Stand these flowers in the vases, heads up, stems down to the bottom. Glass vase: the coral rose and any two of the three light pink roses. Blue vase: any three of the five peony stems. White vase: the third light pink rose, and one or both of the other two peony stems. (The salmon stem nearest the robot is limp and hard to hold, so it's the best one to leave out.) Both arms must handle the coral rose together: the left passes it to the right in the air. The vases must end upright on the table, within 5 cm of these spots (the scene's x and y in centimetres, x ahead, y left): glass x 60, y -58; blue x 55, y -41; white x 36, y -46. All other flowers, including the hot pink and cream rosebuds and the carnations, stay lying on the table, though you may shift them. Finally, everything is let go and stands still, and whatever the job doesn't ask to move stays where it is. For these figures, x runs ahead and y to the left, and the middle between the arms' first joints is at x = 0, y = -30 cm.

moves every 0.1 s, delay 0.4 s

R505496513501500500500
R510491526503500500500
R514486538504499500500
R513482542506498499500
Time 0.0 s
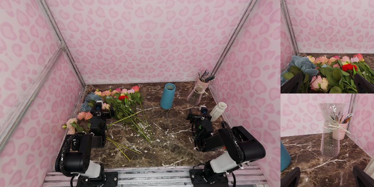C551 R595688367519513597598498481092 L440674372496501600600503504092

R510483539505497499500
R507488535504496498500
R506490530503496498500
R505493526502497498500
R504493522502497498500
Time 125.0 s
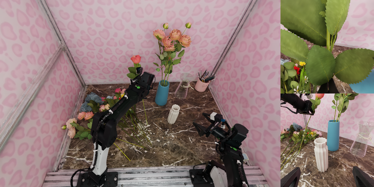C551 R582667340436510576577501564091 L498657402489554583599496516001

L520451488515520495499
L528451486515524494499
L534449485515526493499
L537448482516527492499
L538447481516527492499
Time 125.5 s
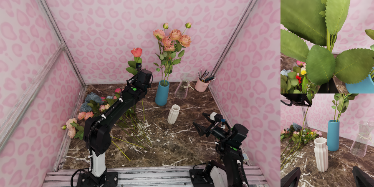C551 R582667340436510576577501564091 L498642399496541591600495506001

L539448479516527492499
R491489506501499500494 L538449478516527492499
R482477512501498501494 L537450476516528492499
R476466517502498501489 L532454476515525493499
R478459521503500502492 L528456477515523493499
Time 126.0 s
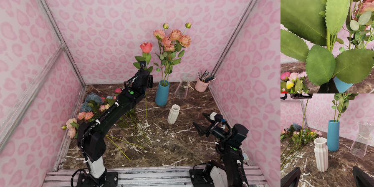C551 R582667340436510576577501564091 L510631395524528593597491478001

R481460523503502502495 L525458477514521493499
R490473518502503503500 L517464481511516494499
R490472518502503503491 L515464480511516494499
R487468519502502503491 L515464480512516494499
R479459520504499503495 L516462478513518493499
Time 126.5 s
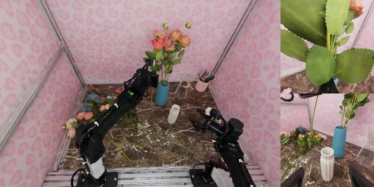C551 R573659343431509572572500570078 L522622390550516585587491451001

R487467516504501502500 L511466481511514494499
R487470515503501503491 L511466480511515494499
R484469516503501503491 L511467479511516494499
R477460519504499503495 L512466478512518494499
R485467514504500503500 L509469481511514495499
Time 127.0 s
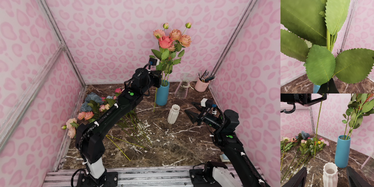C551 R565649349428506569569502572070 L529617387564508577577492437001

R486468515504501503491 L508471481511514495499
R484468515503500504491 L507472482511515495499
R477461518504498504495 L508472481512516494499
R484468514504499504500 L504476485510513495499
R486471513504500504500 L502479489509510496499
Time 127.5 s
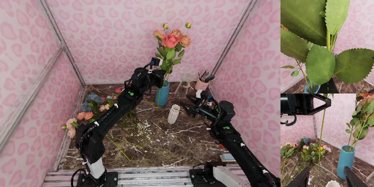C551 R558639354426504567567502574059 L534613382575500566566494425001

R487475512503500504500 L501484492507508497499
R484472512504499504500 L500486493506507497499
R486472511504499503500 L500487494506506498499
R489475509504500503500 L500488496505505498499
R493480507504501503500 L499490497504504498499
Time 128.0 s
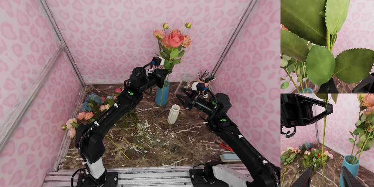C551 R550631359423500564564502577053 L537607377583492555555498417001

R494485506503501503500 L499490498504503498499
R494486506503500503500 L498491499504503498499
R493484506504500503500 L498491500503502498499
R492483506505500503500 L498492500503502498499
R492482505505500503500 L497492500503502499499
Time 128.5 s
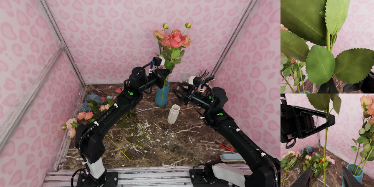C551 R545625362422498562562502578053 L538606376585491551552499414001

R493482505505500503500 L498493500503502499499
R496484504504501502500 L499495500
R498486503504501502500 L500495500
R498487502503501502500 L501496500
R498489502503501502500 L500497500
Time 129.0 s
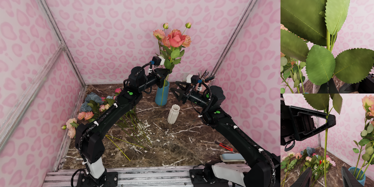C551 R543624364421496561561502579053 L537605376586489550550500414001

R499489502503501502500
R499489501503501502500
R499490501
R499493500
R500497501
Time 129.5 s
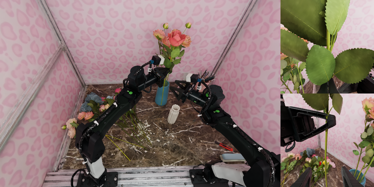C551 R542623365421495562562501579053 L538604375587487548549502413001

hold
hold
hold
hold
hold
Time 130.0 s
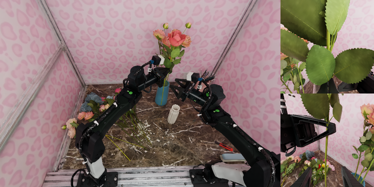C551 R542620365422492562562500578053 L538604375587487548549502413001

R493499505500500500490
R485498510500500500490
R479497514500500500485
R480497514500500500490
R484496513500501499495
R489496510
R491497508501501499493
